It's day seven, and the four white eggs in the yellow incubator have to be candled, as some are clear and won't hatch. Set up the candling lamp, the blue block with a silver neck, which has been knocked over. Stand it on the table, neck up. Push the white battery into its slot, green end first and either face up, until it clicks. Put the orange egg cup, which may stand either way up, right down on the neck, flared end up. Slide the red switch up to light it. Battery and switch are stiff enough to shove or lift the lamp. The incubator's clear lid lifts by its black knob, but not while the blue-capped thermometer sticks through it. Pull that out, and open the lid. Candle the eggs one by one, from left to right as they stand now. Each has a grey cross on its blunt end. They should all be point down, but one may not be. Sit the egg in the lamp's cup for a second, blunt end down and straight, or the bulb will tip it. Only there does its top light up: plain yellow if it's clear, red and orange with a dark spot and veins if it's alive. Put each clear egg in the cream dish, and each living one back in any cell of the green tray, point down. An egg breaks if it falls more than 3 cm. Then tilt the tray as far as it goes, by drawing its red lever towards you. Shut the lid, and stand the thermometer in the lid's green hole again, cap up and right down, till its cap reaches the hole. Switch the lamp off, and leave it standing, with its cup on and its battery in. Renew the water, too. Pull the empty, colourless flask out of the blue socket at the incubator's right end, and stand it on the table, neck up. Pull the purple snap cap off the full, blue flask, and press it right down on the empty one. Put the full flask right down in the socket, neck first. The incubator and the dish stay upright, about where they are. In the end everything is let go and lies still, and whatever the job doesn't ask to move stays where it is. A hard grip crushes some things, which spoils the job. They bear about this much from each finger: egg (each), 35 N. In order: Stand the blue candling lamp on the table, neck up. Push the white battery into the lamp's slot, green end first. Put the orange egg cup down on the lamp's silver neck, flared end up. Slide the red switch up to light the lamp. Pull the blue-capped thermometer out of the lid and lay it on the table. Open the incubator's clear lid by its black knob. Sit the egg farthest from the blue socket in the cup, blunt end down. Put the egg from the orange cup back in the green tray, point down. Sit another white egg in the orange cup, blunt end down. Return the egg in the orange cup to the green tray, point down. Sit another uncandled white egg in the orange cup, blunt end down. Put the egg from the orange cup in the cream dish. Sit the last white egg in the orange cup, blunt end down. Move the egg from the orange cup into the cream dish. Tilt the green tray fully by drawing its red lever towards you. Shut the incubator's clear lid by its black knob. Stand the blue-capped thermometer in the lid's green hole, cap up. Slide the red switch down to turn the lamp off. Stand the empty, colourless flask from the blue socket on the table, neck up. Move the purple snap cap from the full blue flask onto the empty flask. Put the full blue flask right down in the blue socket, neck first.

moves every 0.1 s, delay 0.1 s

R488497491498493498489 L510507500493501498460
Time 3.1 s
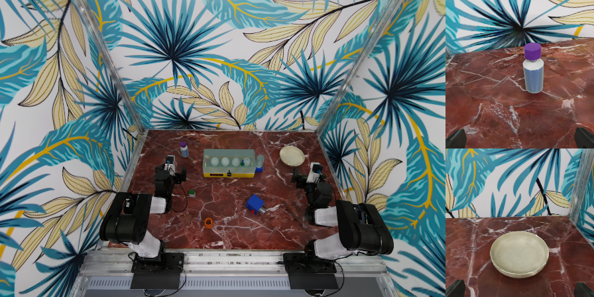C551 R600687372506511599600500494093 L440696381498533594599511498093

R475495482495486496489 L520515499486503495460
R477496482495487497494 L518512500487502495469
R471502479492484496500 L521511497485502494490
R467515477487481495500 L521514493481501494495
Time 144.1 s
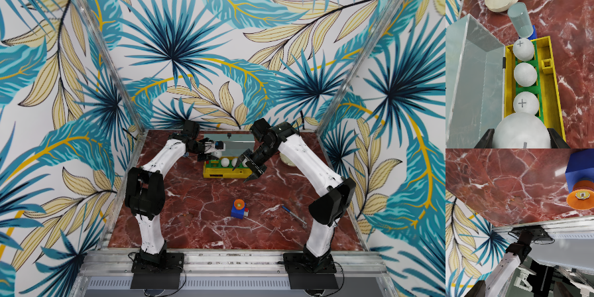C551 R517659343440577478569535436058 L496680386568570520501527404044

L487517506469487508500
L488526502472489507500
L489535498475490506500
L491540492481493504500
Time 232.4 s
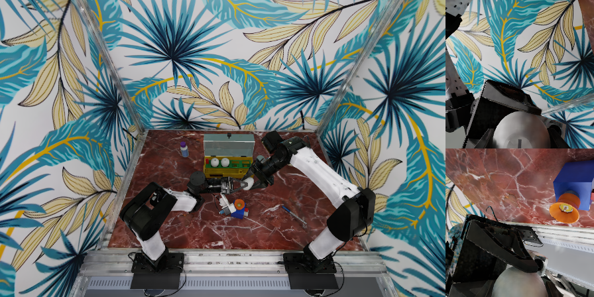C551 R524666337433572480569550448044 L526664337599485502512587547044

R500501501500500500495
R500501501500500500507
hold
hold
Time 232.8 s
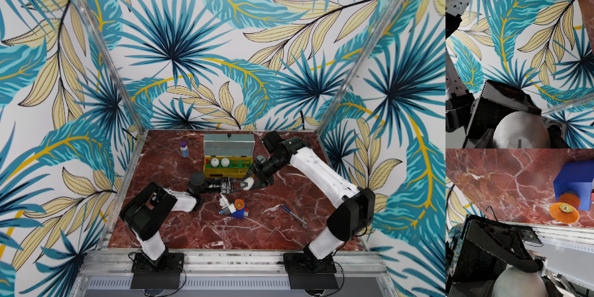C551 R524666337433571479569550448044 L526664337599486502512587547044

hold
L500500500500500500515
L500500500500500500515
L500500500500500500510
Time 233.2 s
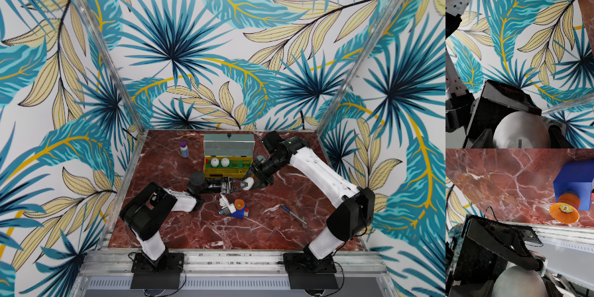C551 R524667337433571479569549447044 L526664337599486502512588547058

hold
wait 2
L489502501500499501500
L477504502
R499504498504501493500 L469503501500499502500
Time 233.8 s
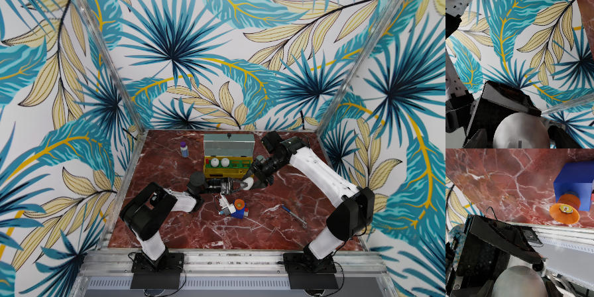C551 R524667337433571479569550448044 L524667337599487503510589545058

R498507496509503487500 L464497501502499501500
R498510494512504482500 L460494502501499502500
R500509494514505480500 L458494502499499502500
R504505499512506485500 L469494501
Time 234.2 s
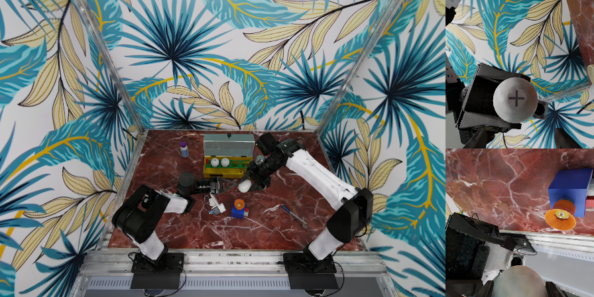C551 R522670335444581484576544452044 L511667340599489509506589546058

R507506501511507485500 L470496504496500503500
R507507503512507485500 L468497508494499504500
R505507500512506485500 L464496511493497504500
R505506499512506485500 L462497513491496504500
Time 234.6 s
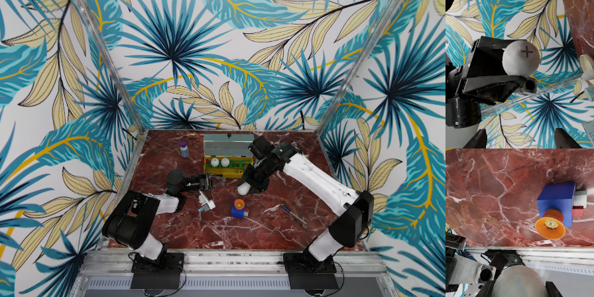C551 R521672334455589494581537454044 L501665345598491515502590544058

R506505501513507484500 L463499512489497504500
R507504502513507485500 L464499512489497504500
R507505502515507483500 L477497507492499503500
R507506502517508480500 L490495501496502502500
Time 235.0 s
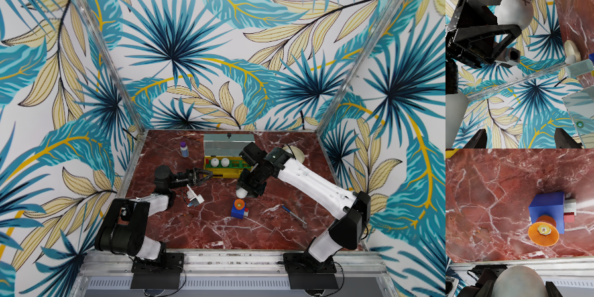C551 R521674332468595503585530456044 L489666350597496524496594534058

R507508502518509478500 L499496497499503501500
R507509504518509477500 L500495497501503501500
R508510507519510476500 L500494498502503501500
R509508508520510476500 L500494498502502501500
